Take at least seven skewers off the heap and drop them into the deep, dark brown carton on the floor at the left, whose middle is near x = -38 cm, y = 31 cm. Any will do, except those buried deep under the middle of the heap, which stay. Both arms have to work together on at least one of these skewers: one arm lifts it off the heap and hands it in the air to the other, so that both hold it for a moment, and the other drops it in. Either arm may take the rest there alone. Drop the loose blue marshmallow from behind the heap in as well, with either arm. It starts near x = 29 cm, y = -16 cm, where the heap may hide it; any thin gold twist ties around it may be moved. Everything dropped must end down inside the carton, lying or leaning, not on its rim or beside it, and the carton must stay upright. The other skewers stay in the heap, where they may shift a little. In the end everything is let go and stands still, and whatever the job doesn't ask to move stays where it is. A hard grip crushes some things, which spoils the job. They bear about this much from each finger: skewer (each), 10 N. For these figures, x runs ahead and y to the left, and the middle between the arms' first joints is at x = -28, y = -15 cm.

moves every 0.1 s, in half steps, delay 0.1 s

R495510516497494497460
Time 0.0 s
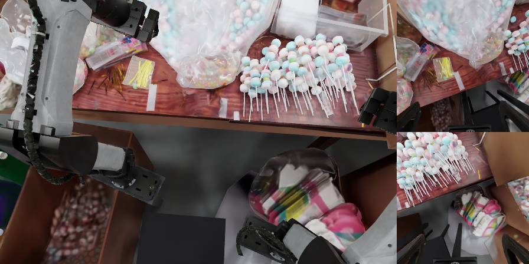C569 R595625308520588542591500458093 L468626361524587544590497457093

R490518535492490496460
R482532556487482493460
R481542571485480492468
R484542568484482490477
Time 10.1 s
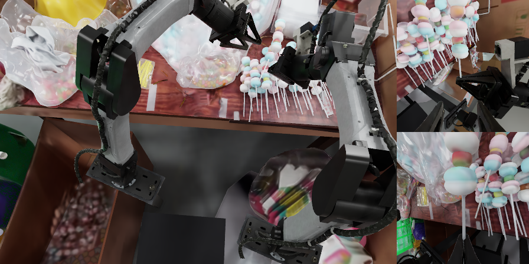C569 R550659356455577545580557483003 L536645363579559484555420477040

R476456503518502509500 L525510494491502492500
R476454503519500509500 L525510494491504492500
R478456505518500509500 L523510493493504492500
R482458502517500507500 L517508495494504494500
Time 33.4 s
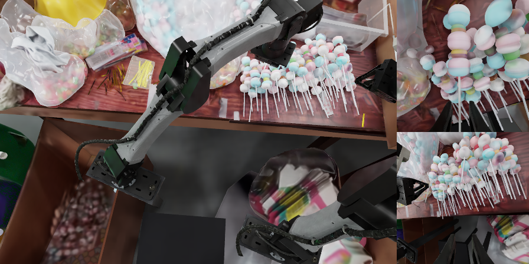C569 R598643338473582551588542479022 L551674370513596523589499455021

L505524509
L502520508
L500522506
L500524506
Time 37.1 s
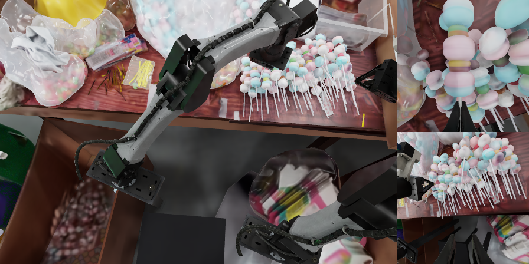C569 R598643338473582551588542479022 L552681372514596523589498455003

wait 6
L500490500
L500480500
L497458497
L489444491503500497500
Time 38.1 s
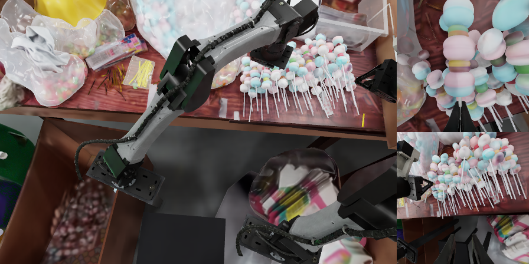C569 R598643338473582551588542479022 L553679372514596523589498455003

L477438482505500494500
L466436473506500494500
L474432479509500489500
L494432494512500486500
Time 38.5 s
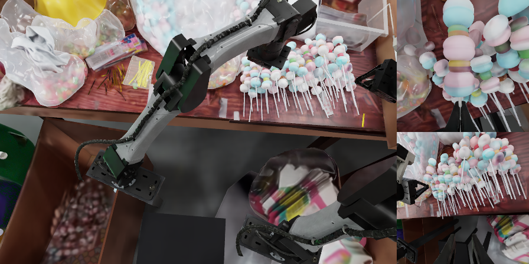C569 R598643338473582551588542479022 L548676369512597521589499455003

L508448504512500486500
L508470504508500491500
L504476501506500494500
L503476501506500494500
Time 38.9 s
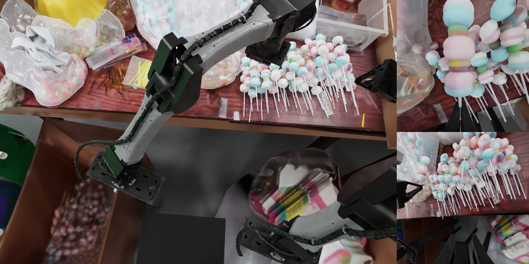C569 R598643338473582551588542479022 L548672369515596524589497455003

L503476501506500494500
L501478502505500494500
L503482501
L501490502
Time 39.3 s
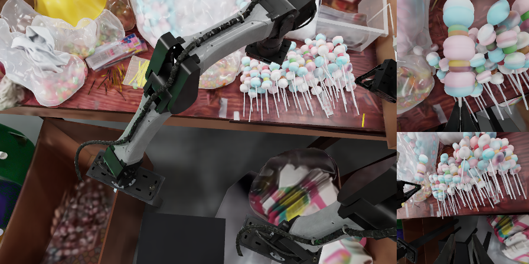C569 R598643338473582551588542479022 L548669369518595525589495454003

hold
L498504501
L498504501
L499504498
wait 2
L498504501
hold
L493502504501498502500
L480498515500492500500
L458492532500482500500
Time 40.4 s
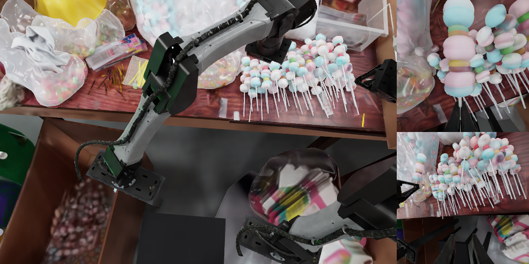C569 R598643338473582551588542479022 L548669369518595526589495455003

L428482556499470496500
L396468577500458494500
L366460587500448494500
L345458587499440492500
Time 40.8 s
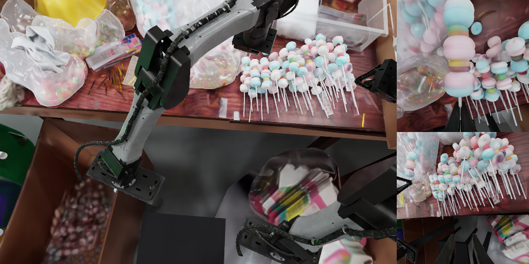C569 R598643338473582551588542479022 L537668378514595527594495468003

L324460579499432492500
L301464567498426492500
L284466554498420492500
L270466535499414490500
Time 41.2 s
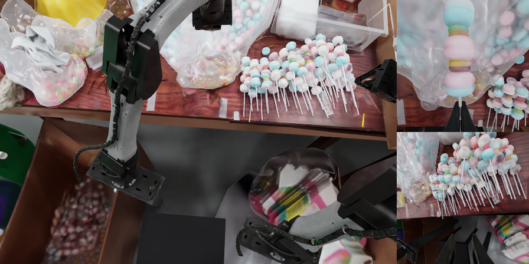C569 R598643338473582551588542479022 L507662392507595531600492503003

L260468511499410490500
L256470485499406490500
L260472463501404489500
L268478435501402489500
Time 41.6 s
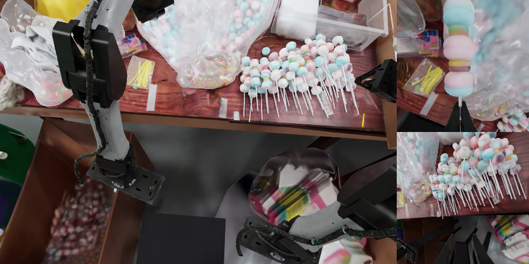C569 R598643338473582551588542479022 L466656395495594532586488550003

L279484406501400489500
L297490384501400489500
L319494366501400489500
L341498355503402489500
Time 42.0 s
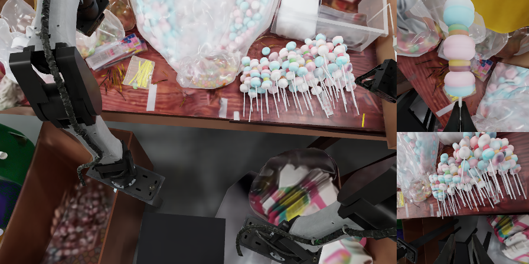C569 R598643338473582551588542479022 L429653380482594528547483587003

L365502346503404489500
L391508342503406491500
L416510342503410491500
L439514347503414491500
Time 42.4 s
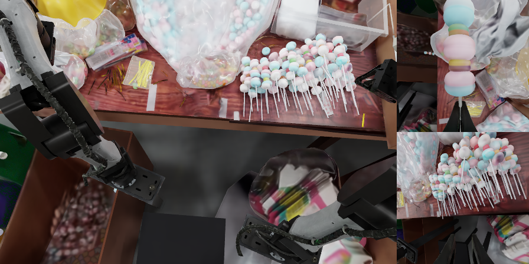C569 R598643338473582551588542479022 L405652356472594519496479598003

L454516355503418491500
L470518367503424491500
L485520381504430492500
L496520396504438492500
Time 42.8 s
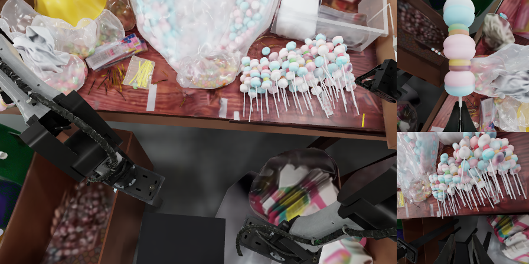C569 R598643338473582551588542479022 L396653332468594510455476586003

L504518413502448493500
L507516429502456493500
L508516447502466493500
L509514463499476492500
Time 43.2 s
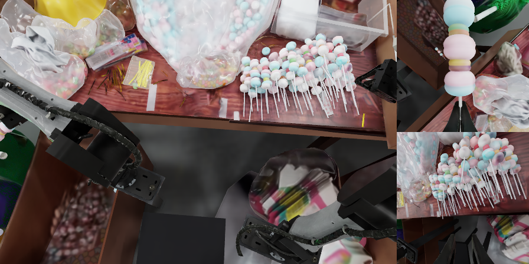C569 R598643338473582551588542479022 L395655319466594503434474570003

L509510481499486492500
L508508491498492494500
L506508494498496494500
L506508494498496494500
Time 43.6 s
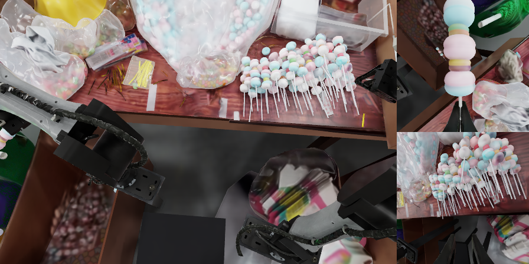C569 R598643338473582551588542479022 L395656316466594502429474565003

L506506494498496494500
L507506496498496494500
L507506496498498494500
L505506496498498494500
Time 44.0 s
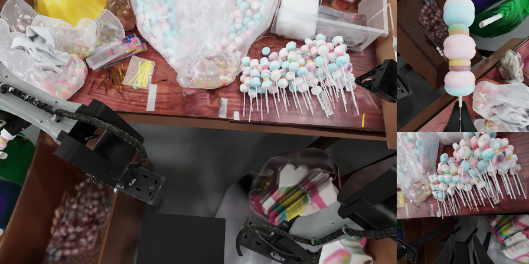C569 R598643338473582551588542479022 L395656316467594501428474565003

L503506497
L502504499
hold
hold
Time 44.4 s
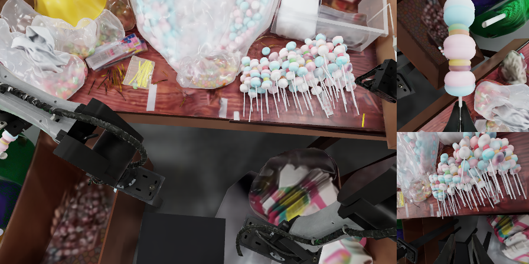C569 R598643338473582551588542479022 L396656315469595500427476564003

hold
hold
hold
L499498503500500500519
L498498501500500500519
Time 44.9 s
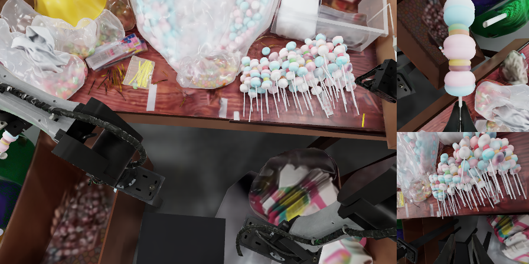C569 R598643338473582551588542479022 L396657315469595500427476564007

L498498501500500500511
hold
hold
hold
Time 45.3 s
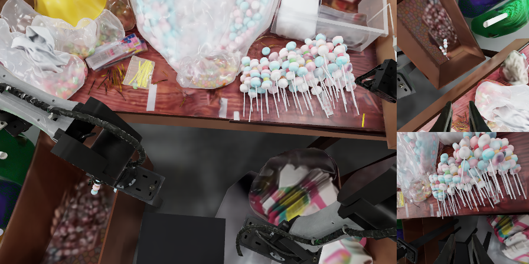C569 R598643338473582551588542479022 L396657315470595500427477564021

L499496503
L498496501
hold
hold
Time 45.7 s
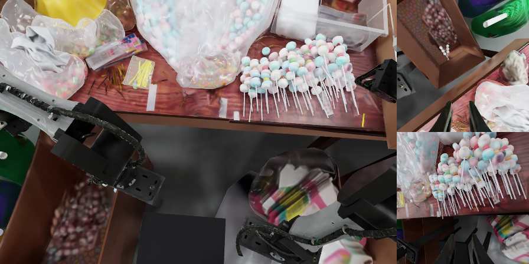C569 R598643338473582551588542479022 L396657315470595500427477564021

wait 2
L499500504501502502500
L498498513501506502500
L497494530501514502500
L495490550501522502500
L493488571501530502500
L498486587501538502500
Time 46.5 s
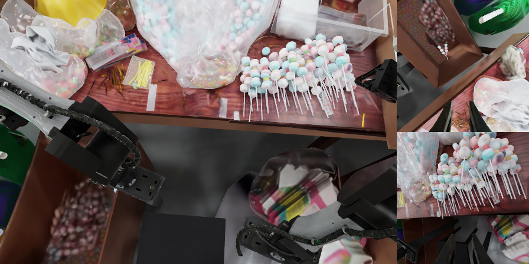C569 R598643338473582551588542479022 L395655320469595502431476569021

L504486604501544502500
L515484621501550502500
L526486636501556502500
L545488649501562504500
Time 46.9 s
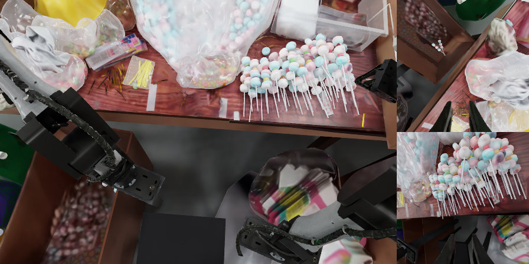C569 R598643338473582551588542479022 L397653337470595509450476583021

L565490658501566504500
L586492666503568503500
L608494667503572503500
L634500665503574503500
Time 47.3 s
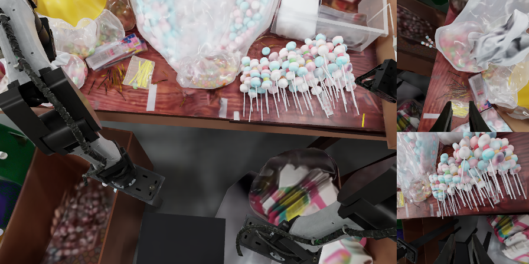C569 R598643338473582551588542479022 L409651363475595519483476596021

L663506658503576503500
L689510648503578503500
L713514630505578503500
L733520607504578501500
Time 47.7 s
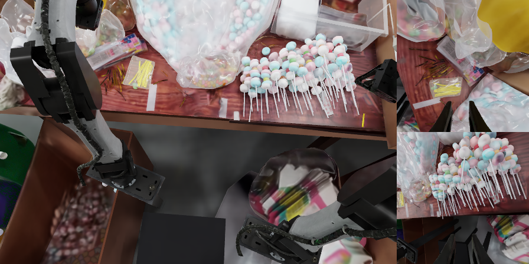C569 R598643338473582551588542479022 L437652388484594529525476594021

L749526578504578501500
L762530551504578501500
L769534522504576501500
L770536492504574501500
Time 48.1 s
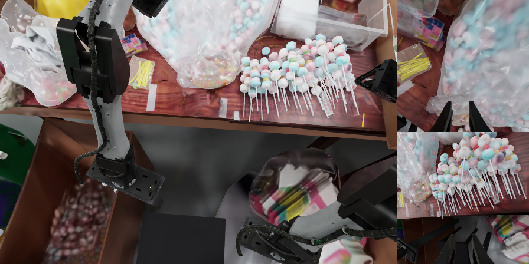C569 R598643338473582551588542479022 L478656399497594534563475574021

L764540465504572501500
L749542440504568499500
L733544420504566499500
L713544405504560499500
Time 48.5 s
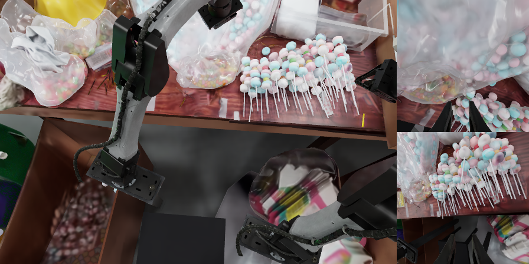C569 R598643338473582551588542479022 L522662392511594534587475543021

L692544397504556499500
L670542394504552499500
L645540395502546499500
L619536406502538499500
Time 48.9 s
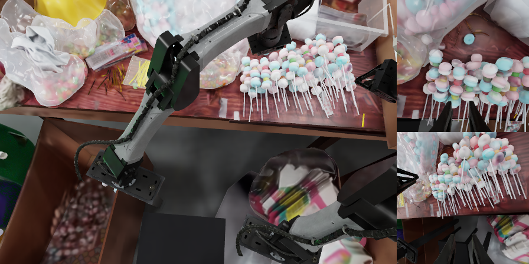C569 R598643338473582551588542479022 L553668373521593530596474514021

L594532418502532499500
L565528435500524500500
L544522459500518500500
L526516483501510497500
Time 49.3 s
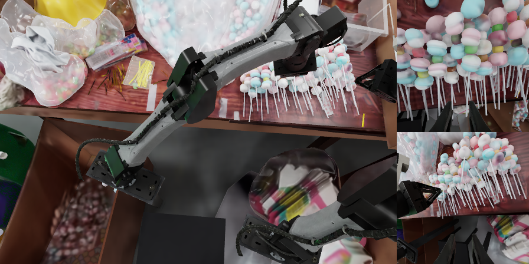C569 R598643338473582551588542479022 L567671359526593526597474498021

L514514498
L509514501
L506514500
L506514500
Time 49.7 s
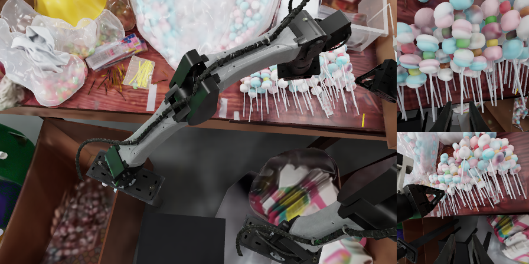C569 R598643338473582551588542479022 L569671357527593526596473496021

L506510500
L506508500
L504508499
L501508497
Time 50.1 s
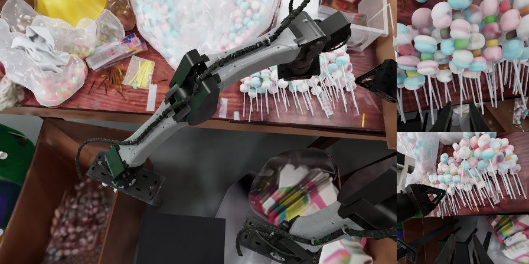C569 R598643338473582551588542479022 L570672358528592527596473495021

L501506497
hold
L502496499
L502496499
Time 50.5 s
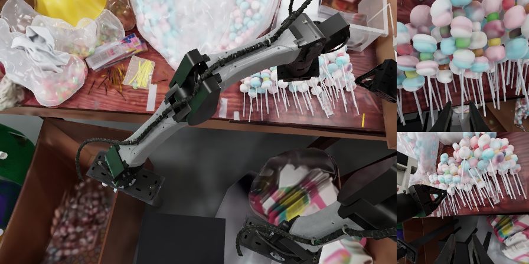C569 R598643338473582551588542479022 L570673358527593526596473494021

L501496502
L501496502
L501496502
hold
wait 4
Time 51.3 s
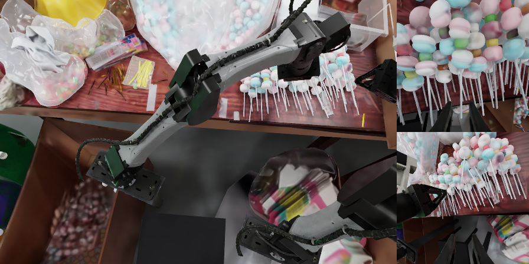C569 R598643338473582551588542479022 L570673358528592526596473494021

hold
L506512505
L511522509499502503500
L512536513
L507544510
L500542506
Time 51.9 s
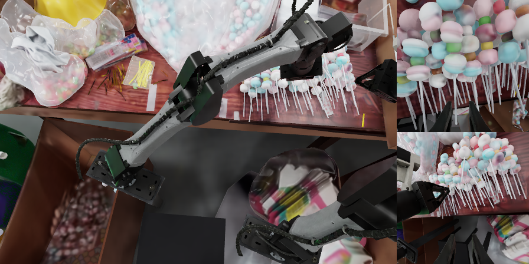C569 R598643338473582551588542479022 L572675359529592526596472493021

L501534508
L501528508
L501532510
L501534510
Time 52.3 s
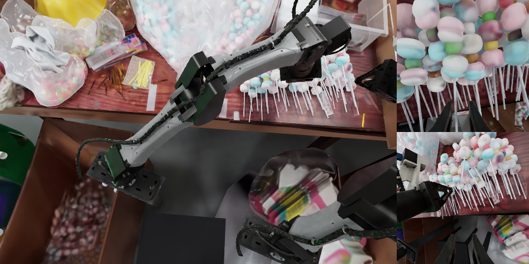C569 R598643338473582551588542479022 L573677359528592526596473493021

L499538511
L499532511
L499528511
L499524509
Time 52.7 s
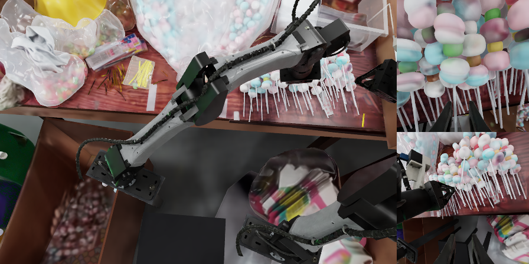C569 R598643338473582551588542479022 L574680359528592526596473493021

L496524508
L494522506
L494520506
L494520506
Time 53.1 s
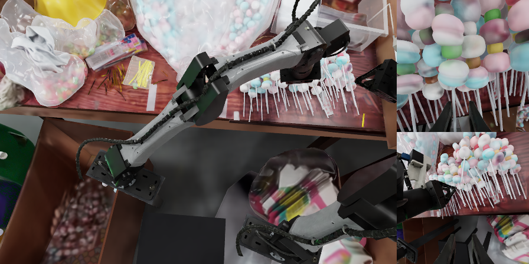C569 R598643338473582551588542479022 L574681360528592526596473493021

L495516506
L497510503
L501506502
hold
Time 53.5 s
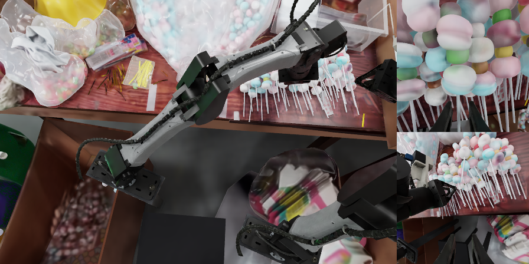C569 R598643338473582551588542479022 L573683361527593525596474494021

hold
hold
L500498500502500499484
L500496500502500499484
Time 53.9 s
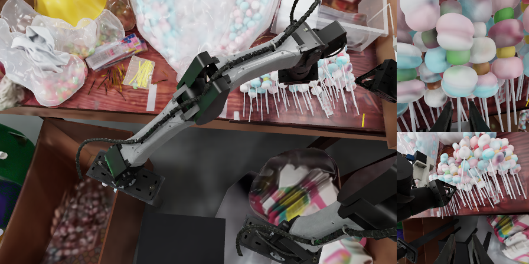C569 R598643338473582551588542479022 L573683361527593525596474494017

L500496500502500499494
L501494497
L501494497
L501494497
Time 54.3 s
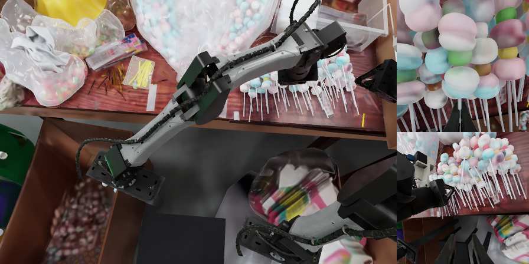C569 R598643338473582551588542479022 L573684361526593525596474494003

L502492499
L500490500
L500488500
L500488500
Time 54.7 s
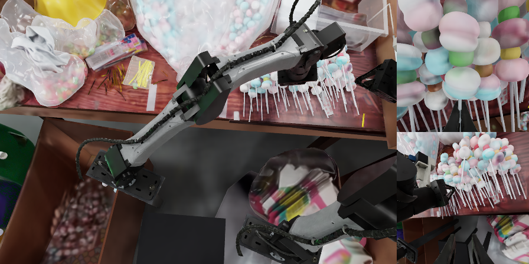C569 R598643338473582551588542479022 L573684361526593525597475494003

L500488500
L500488500
L500488500
L500488500
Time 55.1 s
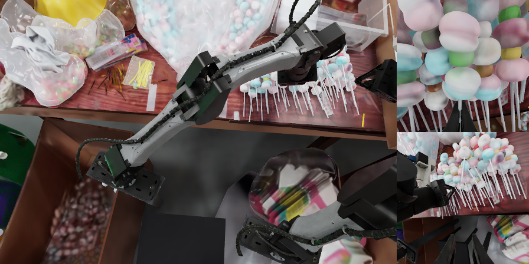C569 R598643338473582551588542479022 L573685361526593526596475494003

L501490502
L501490502
L501492502
L500492500
L500492500
L500494500
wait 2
